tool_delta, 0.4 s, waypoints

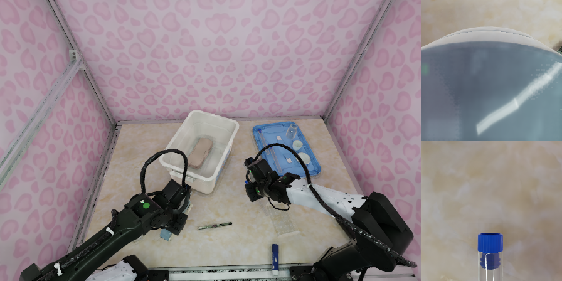R 149 806 415, -21 86 46, 91 1 41, 14. L -128 760 274, 15 96 26, 88 -1 -48, 38. Camera 885, -1 77 63, 100 2 0

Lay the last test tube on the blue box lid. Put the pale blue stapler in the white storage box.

R573566512494496507486 L623524432490506499462
